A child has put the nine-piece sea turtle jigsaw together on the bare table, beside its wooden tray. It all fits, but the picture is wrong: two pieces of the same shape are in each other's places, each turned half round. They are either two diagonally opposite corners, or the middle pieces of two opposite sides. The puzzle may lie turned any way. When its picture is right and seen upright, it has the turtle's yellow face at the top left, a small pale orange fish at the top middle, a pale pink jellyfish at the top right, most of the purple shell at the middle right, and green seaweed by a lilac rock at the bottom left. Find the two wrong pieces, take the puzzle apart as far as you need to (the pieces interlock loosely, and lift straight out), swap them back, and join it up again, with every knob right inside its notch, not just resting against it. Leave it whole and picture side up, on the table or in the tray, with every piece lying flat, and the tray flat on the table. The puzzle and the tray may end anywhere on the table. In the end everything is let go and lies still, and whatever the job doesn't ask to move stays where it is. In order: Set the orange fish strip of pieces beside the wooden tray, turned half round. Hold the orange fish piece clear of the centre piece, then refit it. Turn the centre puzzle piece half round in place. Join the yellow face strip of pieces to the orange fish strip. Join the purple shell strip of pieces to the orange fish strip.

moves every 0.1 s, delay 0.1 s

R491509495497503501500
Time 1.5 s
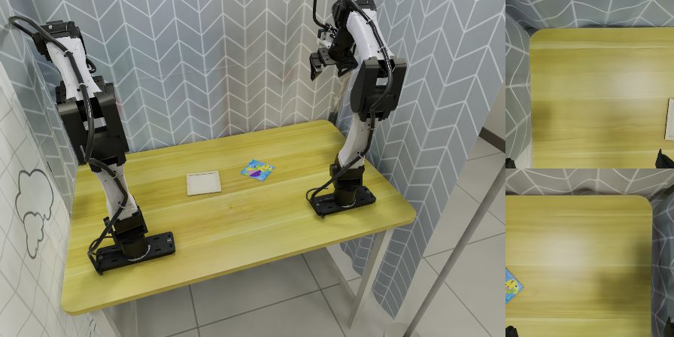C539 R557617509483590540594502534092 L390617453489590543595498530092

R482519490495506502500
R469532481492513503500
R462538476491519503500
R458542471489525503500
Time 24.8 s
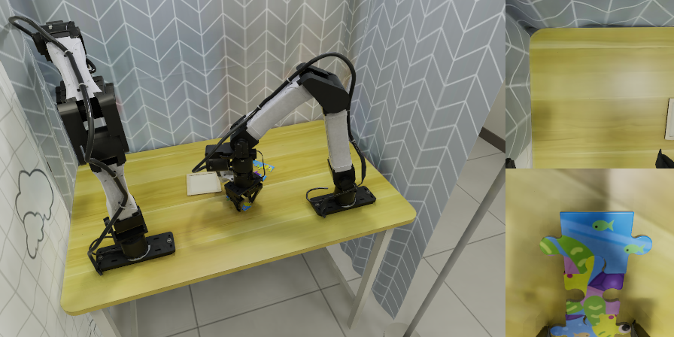C539 R493691435502600499568499573048 L390617453489590543595498530092

R503501501500500499509
R502500501
R502500500
R502500500
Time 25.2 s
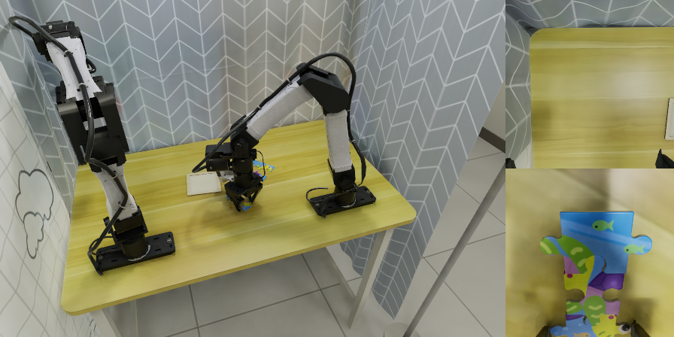C539 R493691435502600499568499573049 L390617453489590543595498530092

hold
R502500501
R502500501
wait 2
R498496500500500502500
R496492500500500503500
R495488500500500504500
R494484500500500506500
R491480500500500507500 L512507499498508503500
R489476500500500508500 L523513498495516507500
R494471510500504507500 L541523496491530513490
R498466520499508506500 L550527494490539517490
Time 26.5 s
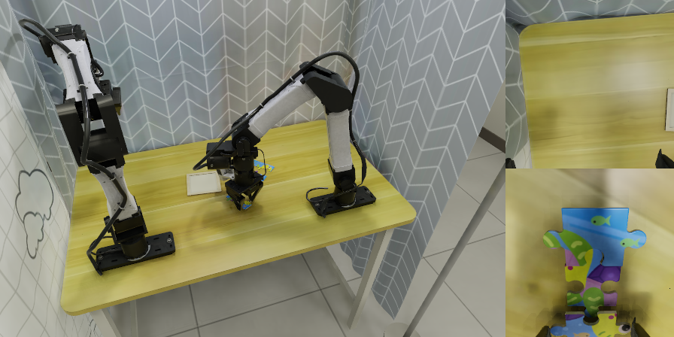C539 R494689435501600499568500573049 L396621453491591540598501519090

R504468541499517506500 L556532492489546519488
R508473556499523506500 L557535492489550520493
R515479567500527505500 L558537493489552520490
R523484569500529502500 L558537494489553519492
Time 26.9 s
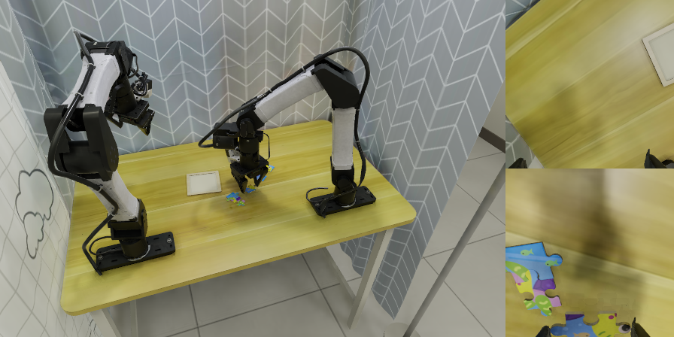C539 R497682449500600498582501558049 L418632452496595531593515466075

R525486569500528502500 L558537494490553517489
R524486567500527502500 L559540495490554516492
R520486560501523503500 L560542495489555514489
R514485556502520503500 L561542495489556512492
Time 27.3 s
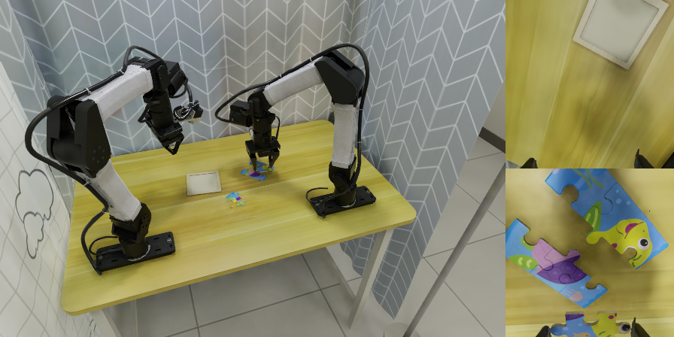C539 R509681472502600496597499525048 L440644451497598522553520418060

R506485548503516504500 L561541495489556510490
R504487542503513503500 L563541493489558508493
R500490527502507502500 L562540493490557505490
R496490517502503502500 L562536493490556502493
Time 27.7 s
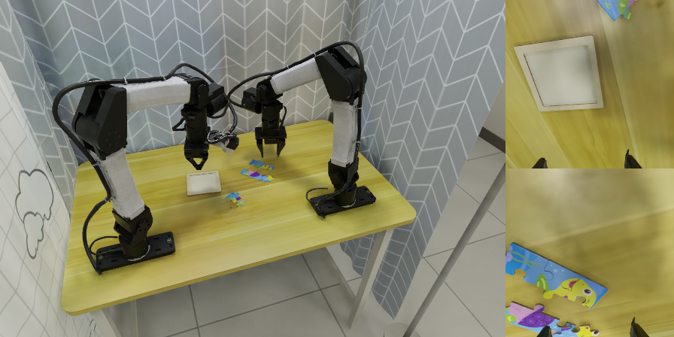C539 R514680486501600496600499506048 L462659451495599511496511401047

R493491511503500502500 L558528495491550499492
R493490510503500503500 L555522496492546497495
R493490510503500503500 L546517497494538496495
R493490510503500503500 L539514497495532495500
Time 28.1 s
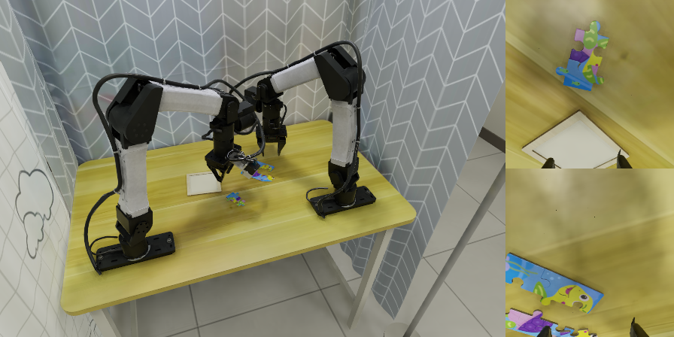C539 R514680487501600496600499505048 L480670449496600502448500414038

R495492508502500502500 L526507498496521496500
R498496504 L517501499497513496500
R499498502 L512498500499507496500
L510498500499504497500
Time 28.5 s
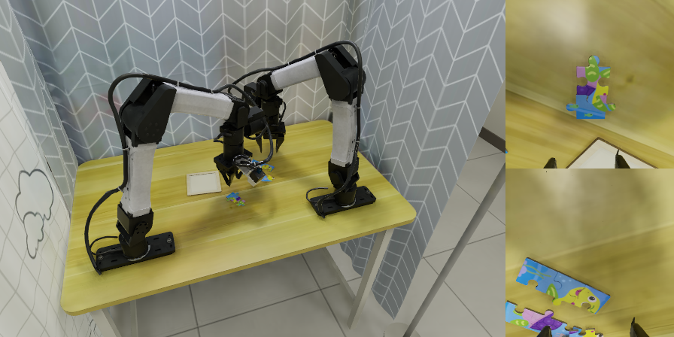C539 R513678489499600497600501504048 L486673448497600500432498427036

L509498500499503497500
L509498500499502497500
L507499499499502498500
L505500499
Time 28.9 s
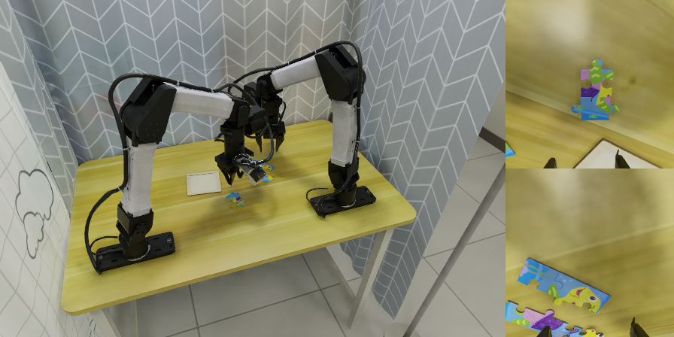C539 R512677490499600497600501505048 L487673449499600499430499428036

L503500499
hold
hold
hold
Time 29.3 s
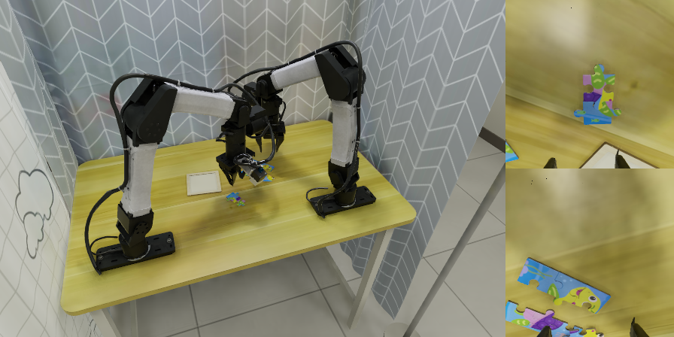C539 R512677490499600497600501505048 L488673448500600499430499429036

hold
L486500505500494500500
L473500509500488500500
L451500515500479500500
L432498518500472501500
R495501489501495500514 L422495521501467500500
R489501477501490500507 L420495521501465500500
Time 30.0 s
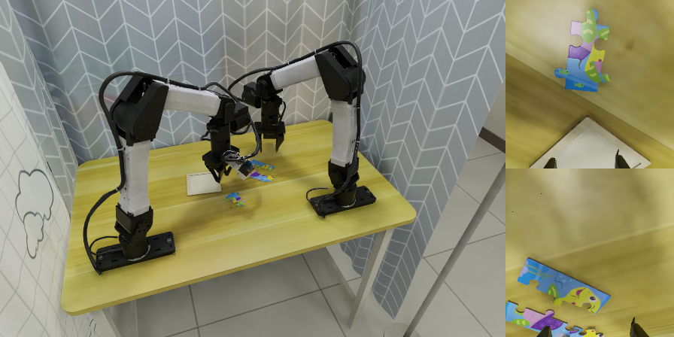C539 R512677490499600497600501505048 L477674453499600497441497419036

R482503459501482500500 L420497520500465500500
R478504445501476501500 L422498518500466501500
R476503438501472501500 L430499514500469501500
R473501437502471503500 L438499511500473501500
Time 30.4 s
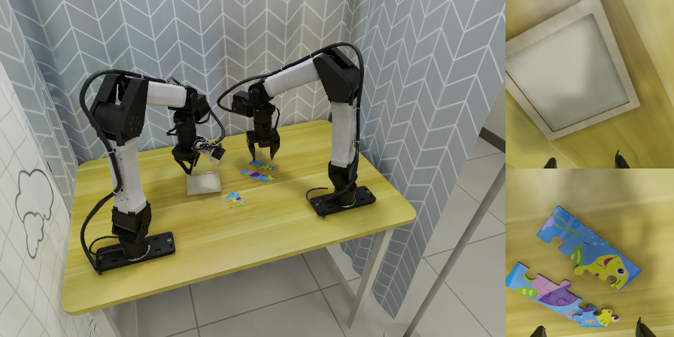C539 R506679477501600497597500524055 L448673463501600498480498402036

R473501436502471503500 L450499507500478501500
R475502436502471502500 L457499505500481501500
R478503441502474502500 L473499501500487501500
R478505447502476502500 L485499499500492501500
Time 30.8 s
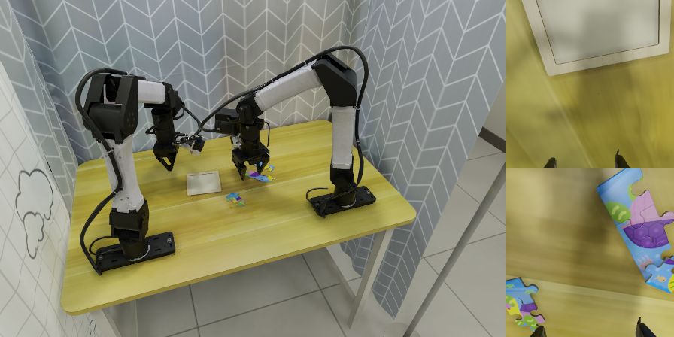C539 R496679455500600498584501555055 L432673467501600498502498400036

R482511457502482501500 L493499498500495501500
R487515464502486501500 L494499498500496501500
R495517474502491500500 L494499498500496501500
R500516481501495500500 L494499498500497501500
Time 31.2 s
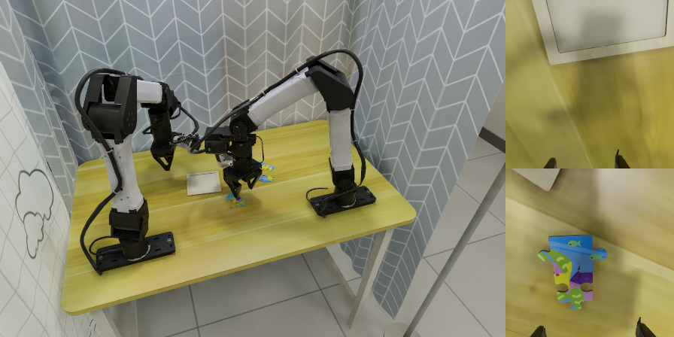C539 R491683440500600498571501571055 L431673467501600498505498400036

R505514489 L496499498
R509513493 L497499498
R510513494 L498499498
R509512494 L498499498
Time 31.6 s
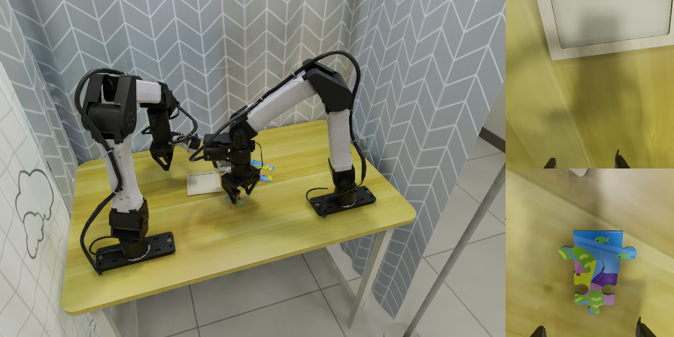C539 R490685437498600499568502573055 L430673467501600498507498400036

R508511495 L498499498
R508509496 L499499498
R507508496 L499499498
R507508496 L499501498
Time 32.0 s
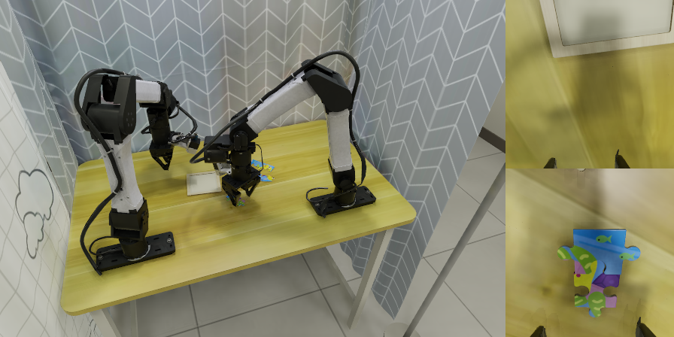C539 R490686437499600499568502573055 L429672467500600499507499400036

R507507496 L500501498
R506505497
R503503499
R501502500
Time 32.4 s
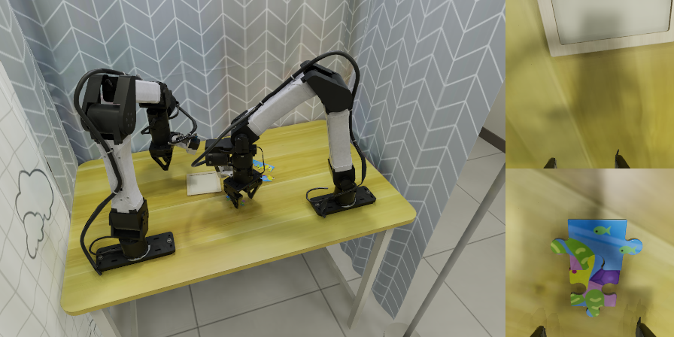C539 R492687436500600499568501573055 L429672467500600498507498400036

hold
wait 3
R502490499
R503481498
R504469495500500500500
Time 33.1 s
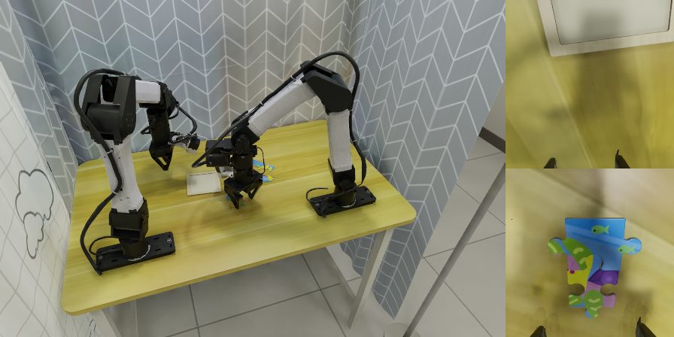C539 R493688436502600499568499573055 L429672467500600498507498400036

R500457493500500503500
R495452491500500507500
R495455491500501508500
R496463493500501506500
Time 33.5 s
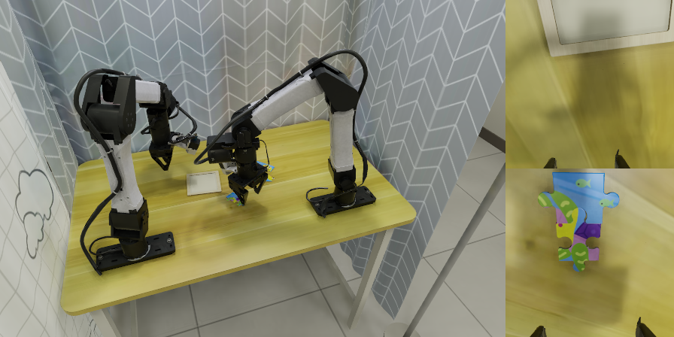C539 R497681434506600500567496574055 L429672467500600498507498400036

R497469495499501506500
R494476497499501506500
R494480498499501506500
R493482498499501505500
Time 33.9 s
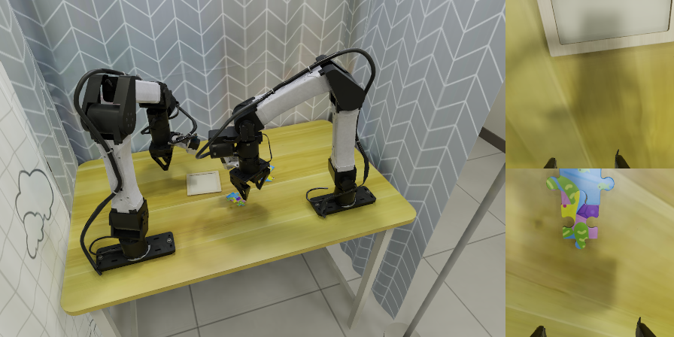C539 R498675432506600500568496573055 L429672467500600498507498400036

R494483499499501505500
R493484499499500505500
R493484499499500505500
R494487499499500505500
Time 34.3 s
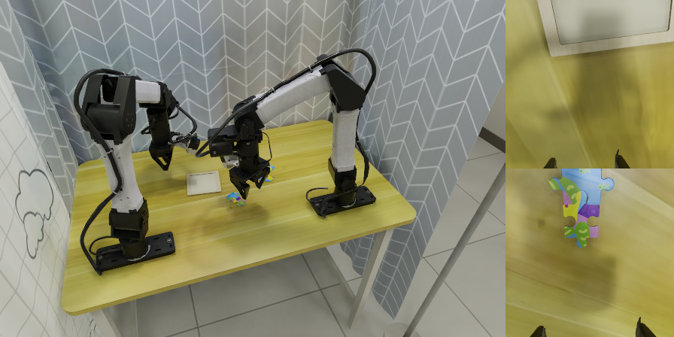C539 R498674432505600500568496573055 L429672467500600498507498400036

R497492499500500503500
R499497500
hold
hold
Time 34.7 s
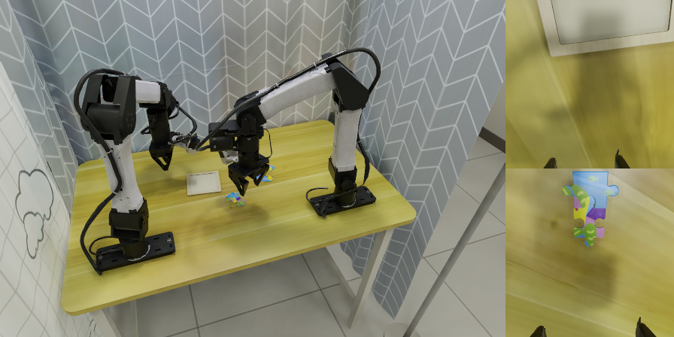C539 R496671432501600500568500573055 L429672467500600498507498400036

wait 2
R503503510500508501500
R506506521500516501500
R512511537500529502500
R517517550500539503500
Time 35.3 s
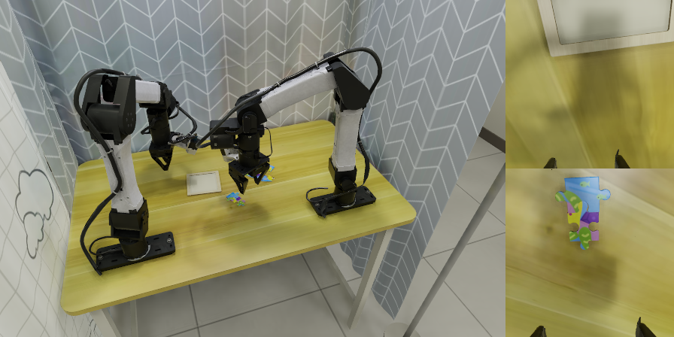C539 R497670435499600500574501567055 L429672467500600498507498400036

R521520556499545503500
R523520557499548503500
R523521552498544502500
R522522545497539501500
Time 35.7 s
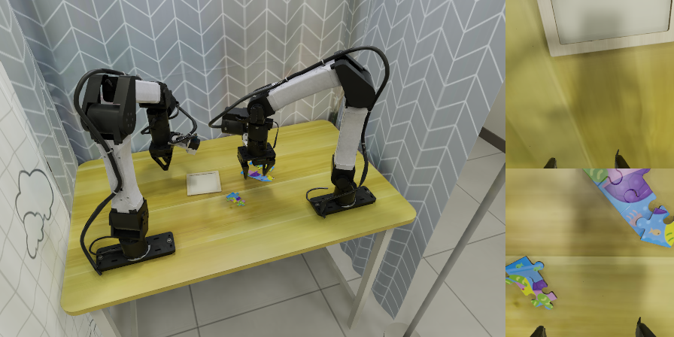C539 R501675454493600501596506526055 L429672467500600498507498400036

R521525533497528499500
R520527524496520498500
R518527514496512497500
R517528508496507496500
